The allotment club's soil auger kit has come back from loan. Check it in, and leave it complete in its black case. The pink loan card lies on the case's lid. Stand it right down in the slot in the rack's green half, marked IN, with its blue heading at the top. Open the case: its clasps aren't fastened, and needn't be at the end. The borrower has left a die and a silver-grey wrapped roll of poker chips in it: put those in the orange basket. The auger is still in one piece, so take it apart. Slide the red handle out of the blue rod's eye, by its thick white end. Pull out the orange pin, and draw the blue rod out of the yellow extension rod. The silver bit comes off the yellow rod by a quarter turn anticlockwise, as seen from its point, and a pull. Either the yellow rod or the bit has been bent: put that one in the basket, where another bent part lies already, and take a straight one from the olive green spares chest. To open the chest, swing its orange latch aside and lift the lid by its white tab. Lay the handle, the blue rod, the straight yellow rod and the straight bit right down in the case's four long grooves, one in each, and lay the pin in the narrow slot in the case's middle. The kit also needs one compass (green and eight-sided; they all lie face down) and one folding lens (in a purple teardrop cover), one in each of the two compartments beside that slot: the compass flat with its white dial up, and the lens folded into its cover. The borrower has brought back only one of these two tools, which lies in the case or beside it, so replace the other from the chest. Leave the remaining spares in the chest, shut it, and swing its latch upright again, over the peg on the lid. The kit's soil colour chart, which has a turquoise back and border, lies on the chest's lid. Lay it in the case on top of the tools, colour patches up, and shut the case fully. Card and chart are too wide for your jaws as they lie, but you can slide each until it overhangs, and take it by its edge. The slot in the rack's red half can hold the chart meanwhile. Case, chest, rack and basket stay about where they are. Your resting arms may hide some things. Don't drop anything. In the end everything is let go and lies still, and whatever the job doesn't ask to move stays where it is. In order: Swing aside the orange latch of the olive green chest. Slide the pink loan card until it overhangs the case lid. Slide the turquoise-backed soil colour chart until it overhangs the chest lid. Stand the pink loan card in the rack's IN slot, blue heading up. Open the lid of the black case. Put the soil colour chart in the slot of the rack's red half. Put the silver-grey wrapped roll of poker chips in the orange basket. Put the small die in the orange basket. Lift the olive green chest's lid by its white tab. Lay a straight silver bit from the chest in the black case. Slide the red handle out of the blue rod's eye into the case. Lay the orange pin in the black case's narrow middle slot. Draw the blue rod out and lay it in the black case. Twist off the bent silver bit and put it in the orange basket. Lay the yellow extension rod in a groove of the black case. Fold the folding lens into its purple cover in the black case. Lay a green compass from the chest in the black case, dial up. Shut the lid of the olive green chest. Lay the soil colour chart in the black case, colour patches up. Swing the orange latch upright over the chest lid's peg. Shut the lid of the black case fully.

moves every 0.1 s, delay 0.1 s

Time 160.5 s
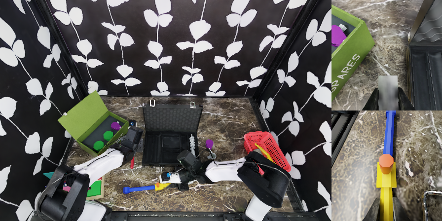C550 R499716317430570487482500598016 L459698368494573568600506502026

L529485530510501503490
L537485536512502503490
L531484532512502502490
L530489531512502501490
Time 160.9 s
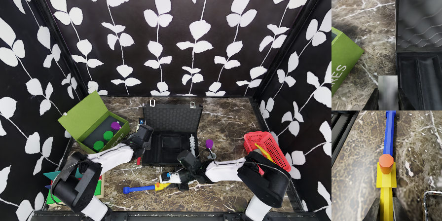C550 R499716317430570487482500598016 L469700374493571570599512498026

L528495531512502501490
L527497529511502501490
L522501523510501500490
L515500518509500498490
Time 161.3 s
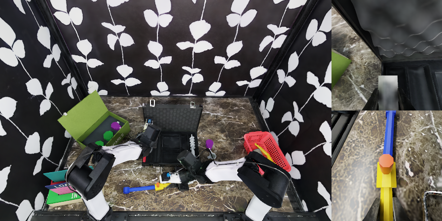C550 R499716317430570487482500598016 L475705379493568573599516495026

L512501516508499497490
L509503513507499498490
L507504510505499498490
L505504507505499499490
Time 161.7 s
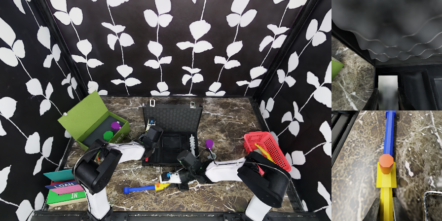C550 R499716317430570487482500598016 L477707381493566575599515496026

L504504505504500499490
L504504505504500499490
L504504505503500500490
L504502505503499499490
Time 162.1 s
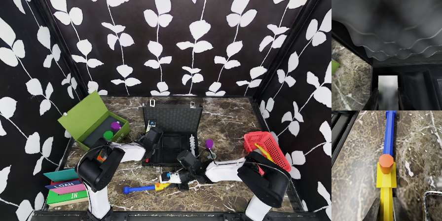C550 R499716317430570487482500598016 L477710381494565576599514496026

L503501504502499500490
L502500503
L502499503
L502499503
L503499503
L503498503
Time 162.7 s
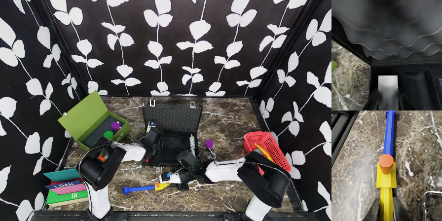C550 R499716317430570487482500598016 L477711381494565576599515496026

L503498503
L502497503
L501497502
L501497502
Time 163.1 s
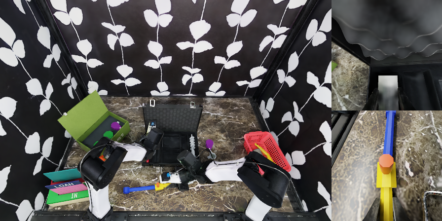C550 R499716317430570487482500598016 L477711382493564576599515496026

L501498502
L501498501
L501499501
L501499501
L501498501
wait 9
R500501499500502500490 L500500500499501500514
R500500499500503500490 L500500500499501500508
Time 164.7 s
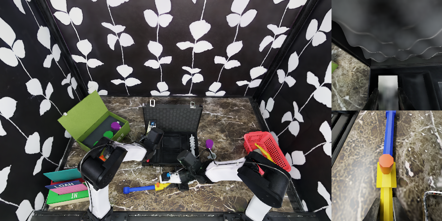C550 R499716317429570487482500598016 L477711382493564577599515497026

R500500500500505500490 L500495500499501500506
R499499503500508500490 L499491498
R500499502500509500490 L497486496498501501500
R500499502500509499490 L496479494497501502500
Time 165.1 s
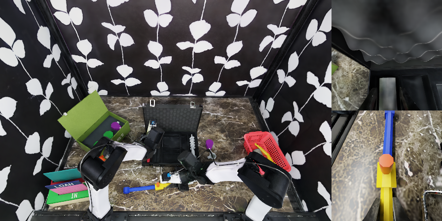C550 R499716317428569489484499599016 L478710383493563577599515497033

R500499501499509499490 L498467490498504500500
R500500500499509499490 L499460487500508499500
R500499499499509499490 L500470477500516497500
R500499499499509499490 L501485469500522497500
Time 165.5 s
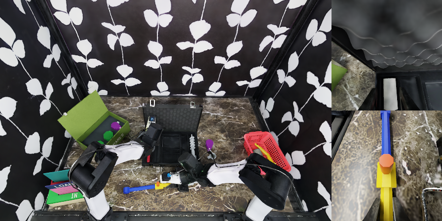C550 R499716317428569494490498599016 L479696381499561580599511493033

R500500498499508499490 L501503461498527498500
R501500497499507499490 L504508462499529497500
R501500496499505499490 L505502466501530495500
R501500495498503498490 L508496467504531494500
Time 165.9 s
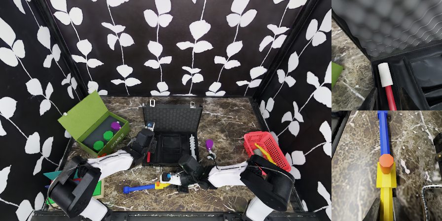C550 R499716317428569497494497600016 L478697370517563576596508472033

R501501495497502498490 L509494466504531494500
R501500496497502498490 L509496464504531494500
R501500496497502498490 L508497462504532494500
R501500496498502498490 L508499460503532493500
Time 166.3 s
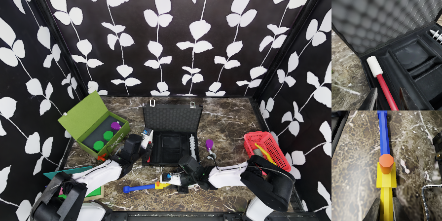C550 R499716317427569498494497600016 L478695361540559571586504449033

R501500496498502498490 L507499460503531494500
R501500496498502498490 L507499460503530494500
R501500495498502498490 L507500457503531494500
R501500496498502498490 L507503454501532494500
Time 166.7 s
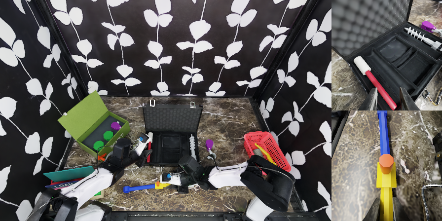C550 R499716317427569498494497600016 L478693351562552559569502427033

R501501496498502498490 L507505451501533494500
R501500496498502498490 L507506448500534494500
R501500496498502498490 L506507448500533494500
R501500496498502498490 L504506449500532494500
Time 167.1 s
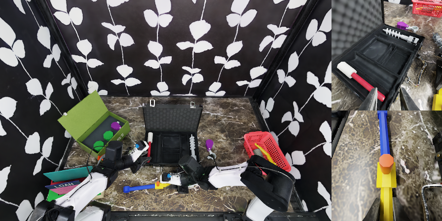C550 R499716317427569498495498600016 L479692343576548545550501414033

R501500496498502498490 L504506448499532493500
R501500496498502498490 L504504446499532492500
R501501496498502498490 L505501445500533491500
R501500496498501498490 L504498446500533490500
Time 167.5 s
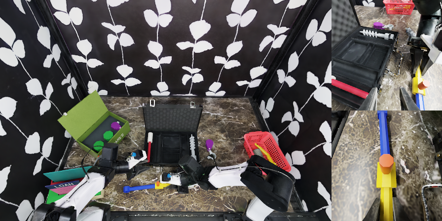C550 R499716317428569498495498600016 L479694330587544520522501403033

R501500496498502498490 L505502451500529490500
R501500496498502498490 L506506456499525490500
R501500496498502498490 L506508462499519490500
R501500496498501498490 L506507474499513491500
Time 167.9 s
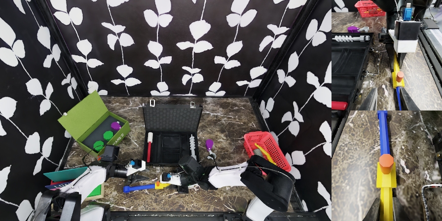C550 R499716317428569498495498600016 L480696321591542501501501400033

R501500496 L506505483500508492500
R501500496498502498490 L506506486499505493500
R501500496 L506506487498504494500
R501500496 L505507488497503494500
